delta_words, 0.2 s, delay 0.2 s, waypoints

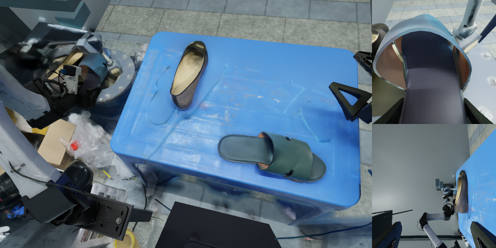R 260 390 257, -68 1 74, 0 100 -2, 91. L -445 652 455, 32 51 80, 93 1 -38, 72. Camera 708, -12 91 40, 99 13 0

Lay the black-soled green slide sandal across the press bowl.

R right 0 tipaway 0 open 1 L left 1 down 15 away 28 tipnear 3 ccw 1 tipright 1 close 41
